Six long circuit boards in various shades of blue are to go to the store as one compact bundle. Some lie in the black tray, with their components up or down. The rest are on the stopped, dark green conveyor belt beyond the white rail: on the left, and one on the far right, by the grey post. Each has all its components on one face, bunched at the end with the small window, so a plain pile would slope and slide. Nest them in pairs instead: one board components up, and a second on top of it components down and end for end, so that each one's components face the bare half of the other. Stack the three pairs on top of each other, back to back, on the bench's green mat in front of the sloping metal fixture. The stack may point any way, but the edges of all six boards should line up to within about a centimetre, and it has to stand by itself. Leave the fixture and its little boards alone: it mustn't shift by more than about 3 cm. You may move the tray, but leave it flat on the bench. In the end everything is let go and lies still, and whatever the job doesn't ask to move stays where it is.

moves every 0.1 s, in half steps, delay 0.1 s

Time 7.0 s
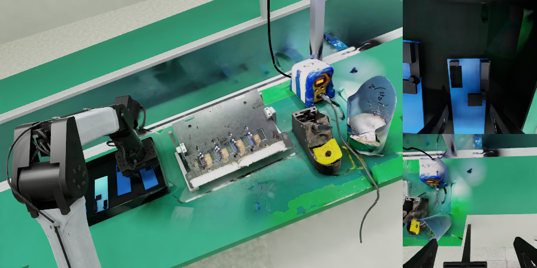C546 R597602410481588544595504532095 L417676390495599512593500536052

hold
R500500500500500500466 L498502500500500500478
R500500500500500500466 L498502500500500500478
R500500500500500500482 L500502498500500500488
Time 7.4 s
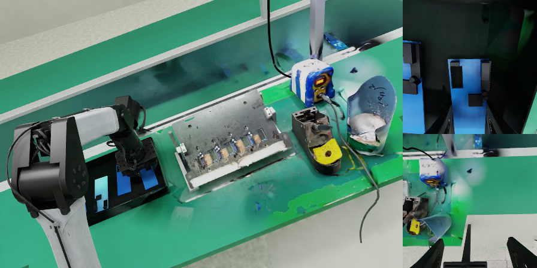C546 R597602410481588544595504532062 L417676390495599512593500536038

L500502498498500500492
L500502498498500500492
L500502498498500500492
L500490498
L500478500
L500458500
L500438500
L501420502502514499490
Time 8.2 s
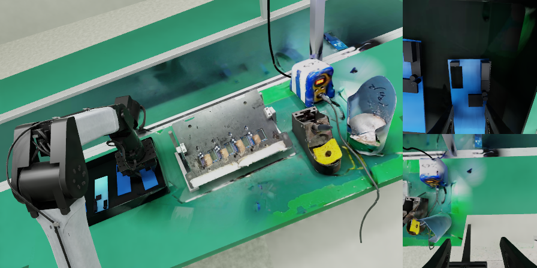C546 R597602410481588544595504532061 L417675389495599510593501536038

L503404505504528499490
L504396501507540498490
L503390497507548498490
L505392489507554498490
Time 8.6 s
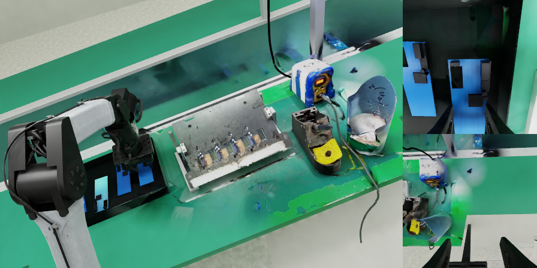C546 R597602410481588544595504532061 L418668389496600509597502524038

L507396481507556498490
L511404472505558497490
L514408466505558497490
R499508512 L515412463507558498490
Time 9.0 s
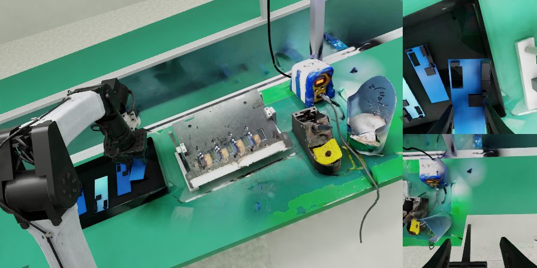C546 R597602410481588544595504532061 L419658385499600509600501494038

R498516524501500502500 L517418457507558496490
R496528540503500503500 L521428449507560496490
R494540552503500505500 L525440440503560497490
R492546568507500506500 L531450440501560496490
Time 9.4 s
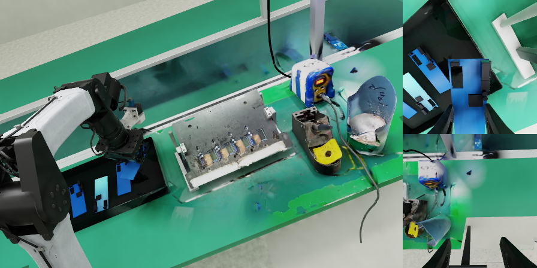C546 R597604413481587545595504532061 L420651379502599511595501470038

R491546578508500508500 L537454443503560497490
R490546584510500509500 L546460445503560495490
R489544588512500509500 L552462447503560495490
R487544587512500509500 L556466454503560495490
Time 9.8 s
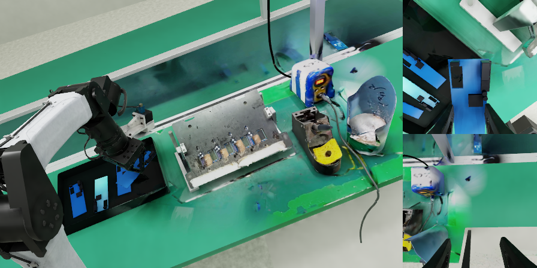C546 R596614424479586547594505532061 L425648370505600507581500441038

R489544588512500509500 L559470459504558493490
R489544588512502509500 L563474462504558493490
R491544588512502509500 L564478464504558493490
R489546586512502509500 L565478469504558493490
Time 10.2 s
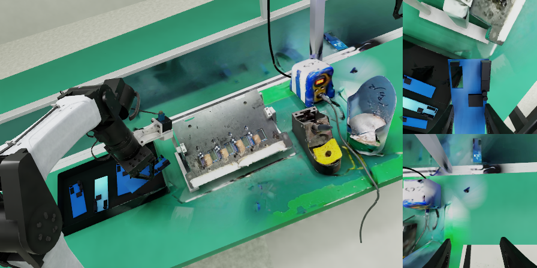C546 R595621435478584550594506532061 L433648365507600505563499423038

R489546586512502509500 L565480470504556493490
R489546586512502509500 L566482475504556493490
R487546585512502509500 L566486475504556493490
R487548585512502509500 L565488477502556492490
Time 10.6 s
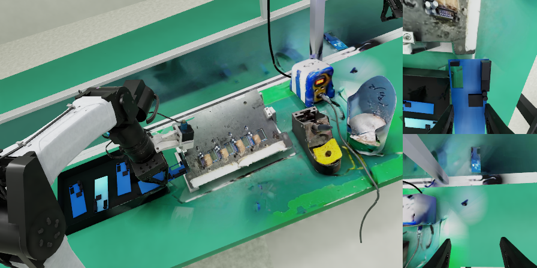C546 R593630449476581554595507532061 L444648360509600502535499406038

R486548583512502509500 L567492479502556492490
R484550583510502509500 L566496483499556494490
R482548582510500509500 L567500486499556494490
R480544584513500507500 L568500490499556494490
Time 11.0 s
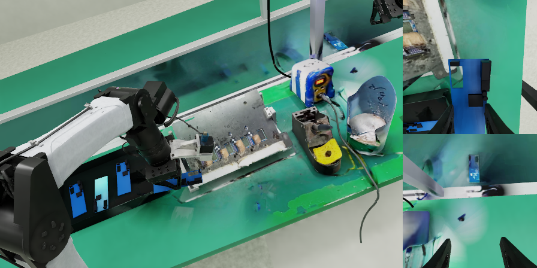C546 R592640460475579556595509531061 L452651356509600498507498400038

R479536587515502508500 L569494494502554492490
R476526591517502508500 L572492499502554490490
R471526592517502506500 L573494497502556490490
R466530588517500506500 L573496497502556490490
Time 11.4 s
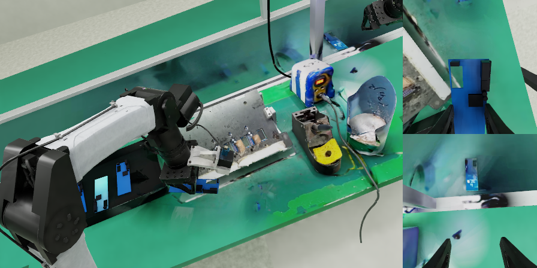C546 R591647470474577558595510529061 L460653355508600495483497402038

R465534586515500506500 L571498495500556490490
R467536585513502505500 L571500497500556490490
R467534585513502505500 L570500499500556490490
R467536585514504503500 L570504499500556490490
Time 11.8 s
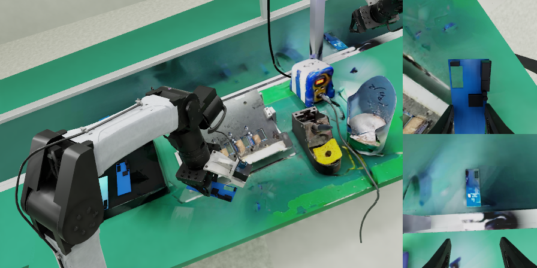C546 R587655481473574561595510530061 L469656353506599492456496411038

R467536576514504503500 L566502500500552490490
R473526559510502502500 L550496498500540492490
R478520550510502502500 L543494500498534491490
R480514547510502502500 L539494501498530491490
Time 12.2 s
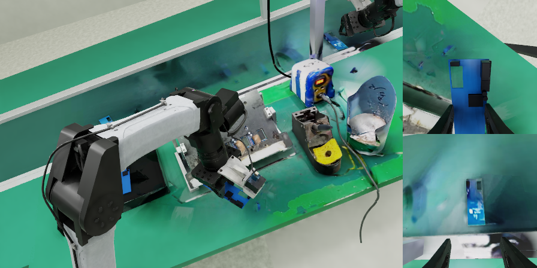C546 R583662492472571564595511529061 L477660353505599491434496425038

R481514545510502502500 L537494501498528491490
R482514533506502501500 L528492494498520493490
R481514526 L526490494498518493490
R484512525 L525488498498514493490
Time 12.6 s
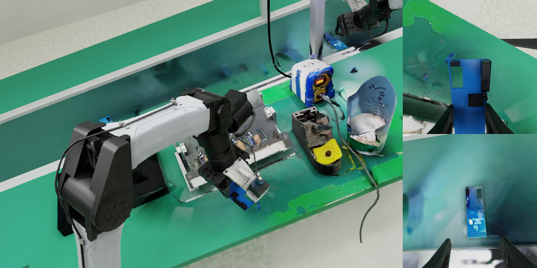C546 R581664496472570566595511529061 L479662353504599490426496433038

R483512527 L527490500498514493490
R485516521504502501500 L523490497498512493490
R485520519 L524490495498510493490
R485520519 L525490498498506493490
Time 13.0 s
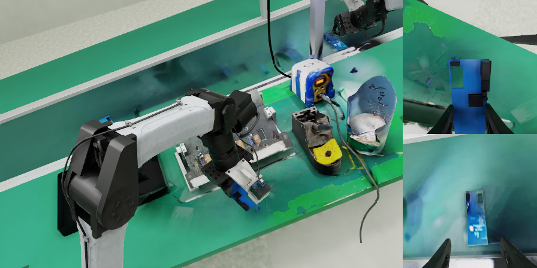C546 R580665499472569567595511529061 L481664354504599489422496438038

R485514519 L525490498498504493490
R487510518 L523490499498502493490
R488506516 L521488499498502493490
R488506514 L519484498499500494490
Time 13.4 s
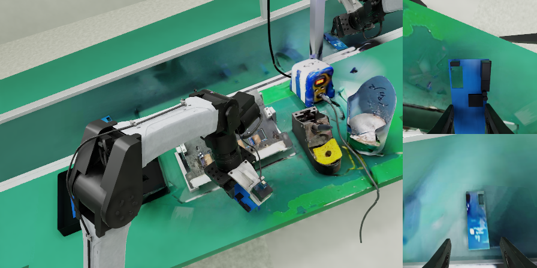C546 R580666500472569567595511528061 L482665354503599489421496439038

R489508510 L519482498499500494490
R490510508 L517482496498500493490
R490510508 L515482496498500493490
R490508506 L515482497498500493490
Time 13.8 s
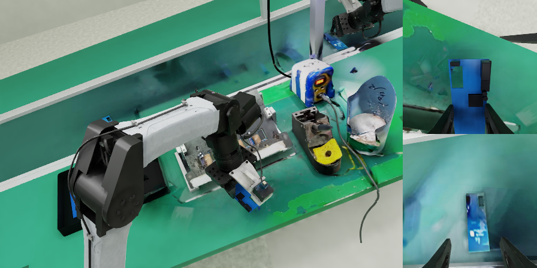C546 R579667501472568568595510528061 L482665354504599489421496439038

R495504505 L514484495
R497498503 L508490492
R501494504 L500494490
R501496502 L496498493
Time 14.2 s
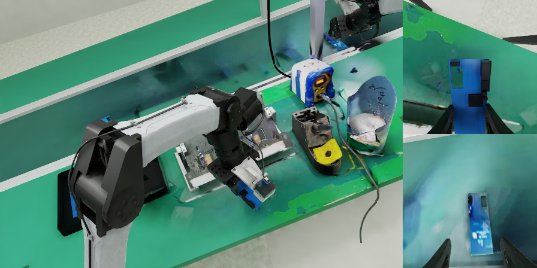C546 R578668501472568568595510528061 L485663355507599489420499440038

L497498497
hold
hold
hold
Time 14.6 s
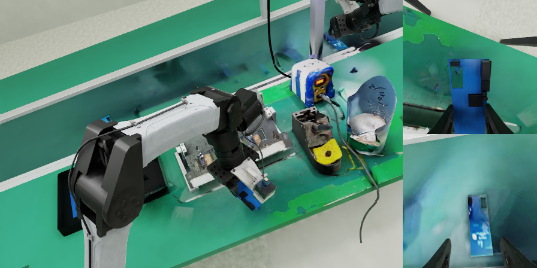C546 R578667502472568568595510528061 L484663354506599488420498440038

hold
R502510507
R503520515498498500500
R503534523496498499500 L505512505
R504546526492498498500 L510522509502500499490
R506552518488498497500 L514538512
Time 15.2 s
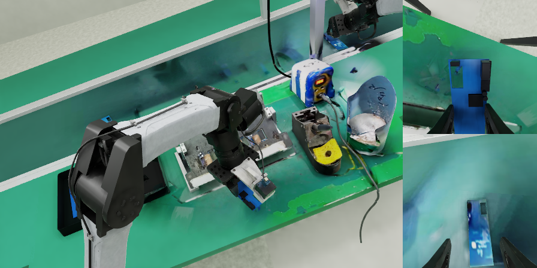C546 R577670506472567569595510529061 L484663354506599488420497440038

R507550512488496497500 L517546516505500497490
R507544506488496497500 L515546514505498497490
R506532499490496498500 L510536509
R503526497492496498500 L507534504
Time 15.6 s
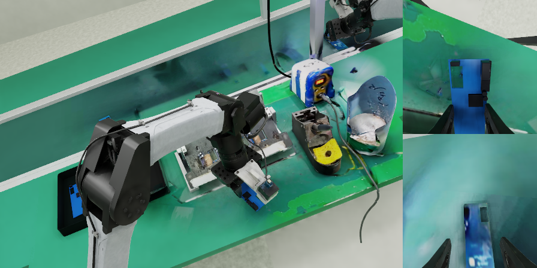C546 R577676509472569567595510528061 L486668356507599489420499440038

R503524495492496498500 L505534503
R502524499492496498500 L504536501
R502526499492496498500 L502534500502500500490
R503528497492496498500 L500532498
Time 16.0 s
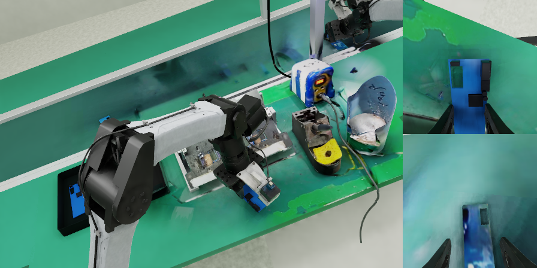C546 R577677510473569567595510528061 L487670356508599490420500439038

R505528495492496498500 L500532498
R505524495494496499500 L500530500
R503520495494496499500 L500526500
R504516493494496499500 L500522500
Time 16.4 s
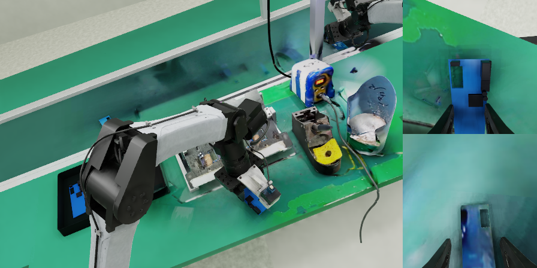C546 R577680511473570566595511528061 L487673356508599490420501440038

R503512495496496499500 L498520500
R504512493496496499500 L499518498
R504512493496496499500 L499518498
R504512493496496499500 L497518497
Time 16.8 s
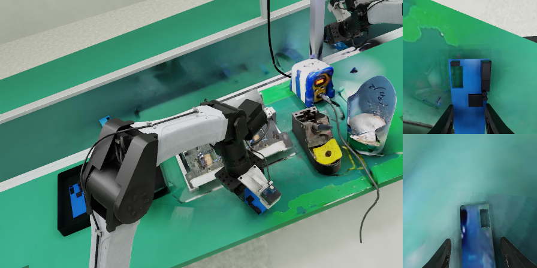C546 R577680511473570566595510528061 L487673356509599491420501440038

R504512493496496499500 L497514497
R504512493 L498510500
R505510495
R503508495
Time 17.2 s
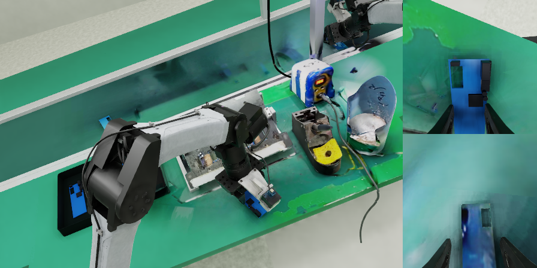C546 R577680511472570565595510530061 L487675356508599490420501440038

R503508497
R500504498
hold
hold
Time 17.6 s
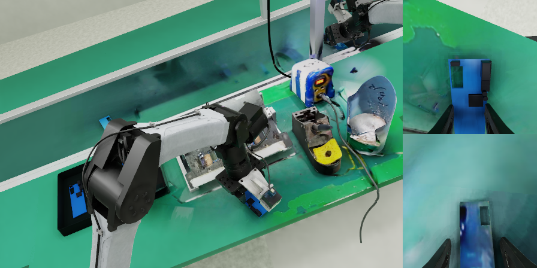C546 R577681510472571565595511530061 L487675356508599491420501439038

R500502498498500500468 L498500500500500500523
R500502498498500500468 L498500500500500500523
R500502500500500500484 L500498500500500500517
R498500500500500500492
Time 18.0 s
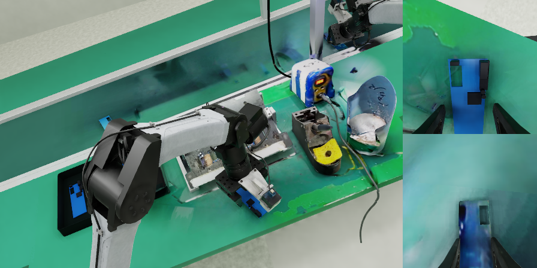C546 R577681510472571564595511530038 L487676356508599491420501439059

R500500500500500500492
R498500500500500500492
R500488502 L500486500
R499478504504500501490 L500474500
R498456508508500500490 L500454502500492500500
R497438512512500501490 L497436503500486498500
R496410516518500502490 L488416505500470498500
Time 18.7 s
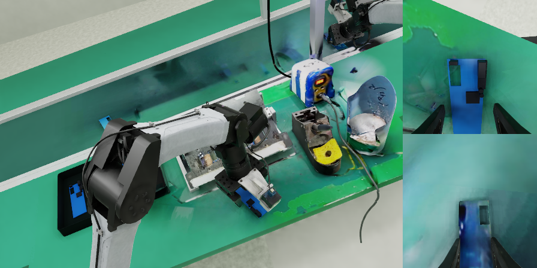C546 R577681510472571564595511530038 L487674356507599490421499438060

R497382520522500503490 L479400503503458497500
R496356516520498503490 L465392502503448497500
R496358516520498503490 L469412507503460497500
R497342512518498500490 L459420507503456497500
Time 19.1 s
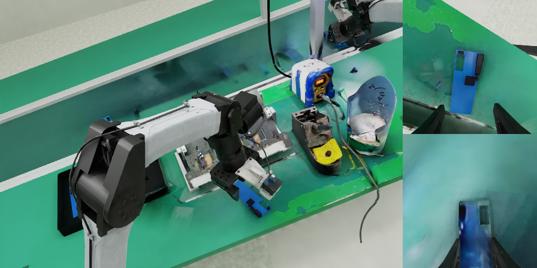C546 R577678510471571564595511530038 L484663356509599492435500424060

R497358514520498501490 L470448503500470498500
R500352498518498500490 L463446501500466498500
R502346484516496500490 L454442501500464498500
R503344464514496501490 L446444501500460498500
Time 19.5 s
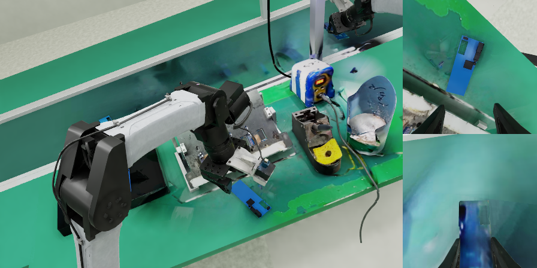C546 R577669509471570565594510531038 L481658357510599493446500416060

R506346452514494501490 L442446500501460496500
R506362440512494501490 L445452497500462498500
R509376436513494499490 L447456497500462498500
R509388430513496499490 L447458497502462499500
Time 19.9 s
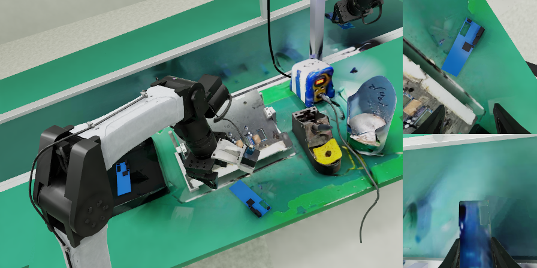C546 R578656501470571564594510534038 L473653359511599495464500407060

R509394430513496499490 L445460499503462497500
R506394432516496502490 L443460498503462497500
R504392433518494502490 L444460501503464497500
R499396430518494502490 L444464501502464499500
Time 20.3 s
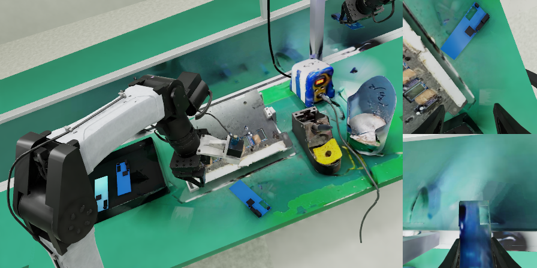C546 R580650487470573561593510535038 L465649359512599498482500402060

R494400431518494500490 L447466499502464499500
R486408429518494500490 L445468499502464499500
R483414428516494500490 L443470498502464499500
R473420425516494500490 L442470500502464499500
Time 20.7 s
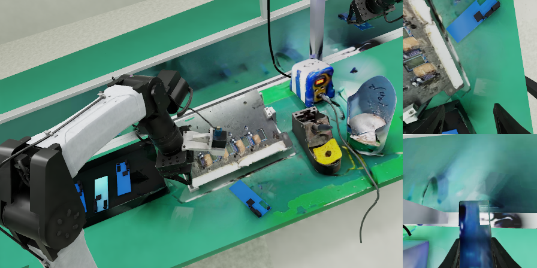C546 R581643475469574560593509536038 L457646360513599499500499400060

R465422424516494500490 L442472500504464499500
R461428423515494499490 L442474500504464499500
R463432425515496499490 L442474500504464499500
R460440427512498501490 L442474502504464499500
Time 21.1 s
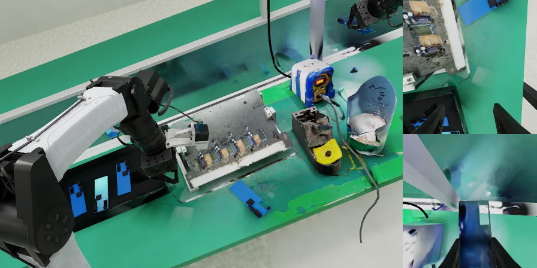C546 R575638461466573560590508542038 L448644361513599502520499402060

R459448424510500500490 L444476503504464499500
R457452424510502502490 L442478500504464499500
R457456424508502502490 L442480500504464499500
R456458426508502502490 L442480500504464499500
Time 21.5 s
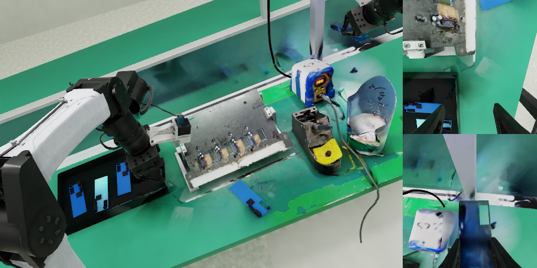C546 R568635450464573558589507545038 L440643363512599504535499406060

R455460429508504502490 L444482501504464499500
R453466429508504502490 L444482501504464499500
R453468431506504501490 L444484503504464501500
R455468431506506501490 L444484503506464501500
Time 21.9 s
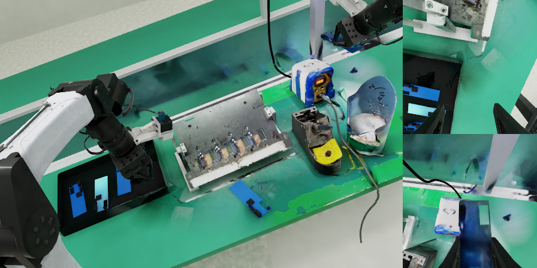C546 R557634437463574556587507549038 L430643364511599505554498416060

R456468434508506502490 L444486503506464501500
R457470432507506504490 L444486503506464499500
R458470434507506504490 L443486507508464500500
R460470437507508504490 L444486509508464500500
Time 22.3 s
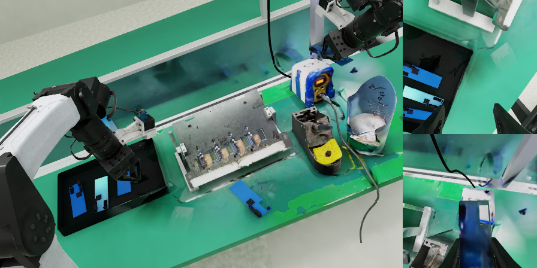C546 R547634426462574555585506552038 L421643364510599506569497427060

R460472437507508504490 L444488511508466502500
R460472435507508504490 L443490513510466502500
R462472435507508504490 L443492515510464502500
R462472437507508506490 L443494515508464502500
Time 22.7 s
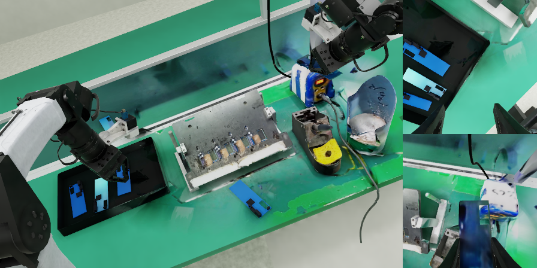C546 R538634416461575553584505554038 L414644365509599507579498439060

R463470440507508506490 L443498515508464502500
R461468441507508506490 L443500515506464501500
R459468441506508508490 L442504517506464501500
R456468444506508508490 L442508519505464503500
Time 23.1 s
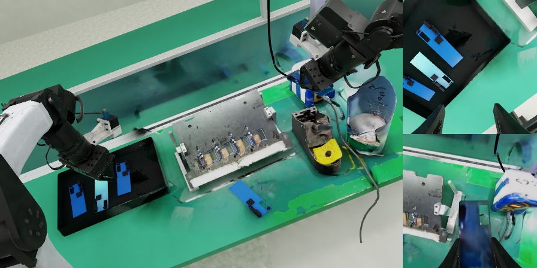C546 R530634404461576551582504556038 L406644366507599510589498454060

R456474446506508508490 L441506521505464503500
R456480446507508506490 L439504520507464504500
R458484444506508508490 L439502522507464504500
R458486443506508508490 L437500524509464504500
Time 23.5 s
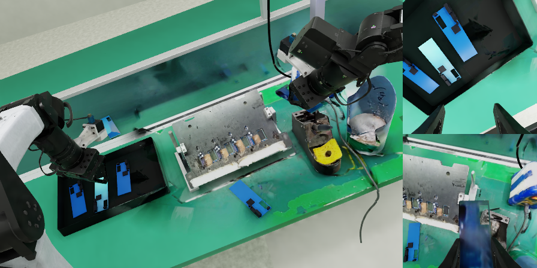C546 R521636391460577549581504559038 L397647366505599509596497473060

R460490443506510508490 L438500526509464504500
R464496444506508508490 L438502526509464504500
R470502445506508510490 L436502528509464504500
R478512447508508510490 L436504528509462506500
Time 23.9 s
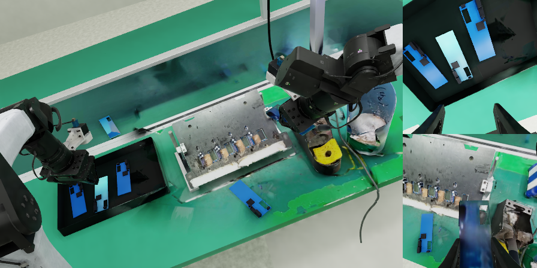C546 R514640379459578548579504561038 L389650368504599510599497490060

R484520449508508510490 L436504528509462506500
R489538452506508510490 L436504526507462506500
R492546455506506510490 L436506526507462506500
R489546460506506510490 L437508524509462506500
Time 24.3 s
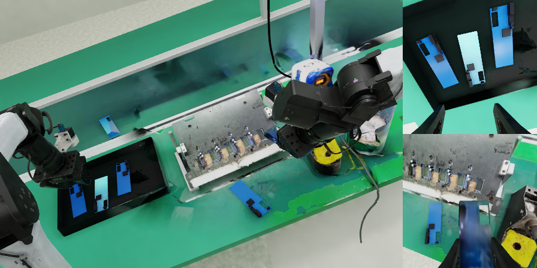C546 R512648369459578547578503562038 L381653370502600510600497508060

R484540465505506512490 L441510523509466506500
R482522479507506514490 L454504522509474506500
R482516487507508514490 L456506522507474506500
R482510491507506514490 L459508523507476506500
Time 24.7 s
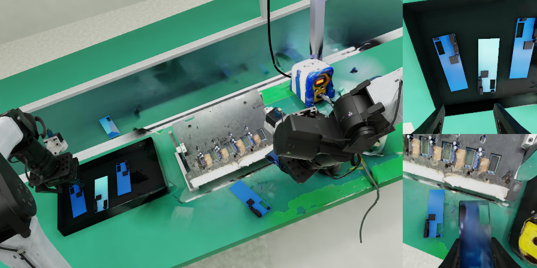C546 R511656363459579546577503563038 L375656370501600510598497521060

R480510491507506512490 L457508523509476506500
R489504495508506510490 L465502518508482508500
R490500500508506510490 L469502517508482508500
R489498502508506510490 L473504516506484508500
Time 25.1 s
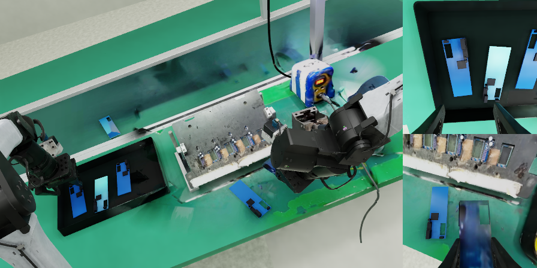C546 R509660361458578546577505563038 L372658372499599510595498532060

R489498502506504510490 L474510514505484505500
R492500500506504508490 L474512512503486505500
R492498500506504508490 L477512511505488505500
R490498500506504508490 L479510511505492505500
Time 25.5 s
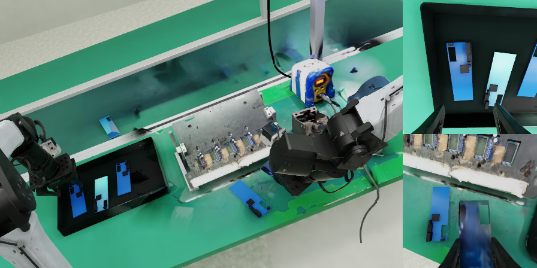C546 R507663361457578546577505563038 L371661373498599510593498537060

R492496500506504508490 L481506510505494505500
R494492501506506508490 L482508506503496505500
R493488502506506508490 L485510504503496505500
R495486503506506508490 L485508503503496505500
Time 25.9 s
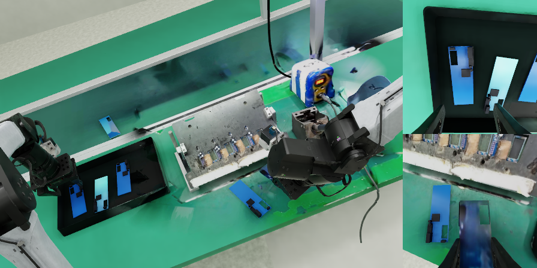C546 R507664360457578546577505563038 L370662374498599511592498538060

R495484505506506508490 L485506503503496505500
R495480505508504510490 L485502503
R495480505508504510490 L485500503
R495480505508504508490 L485500503
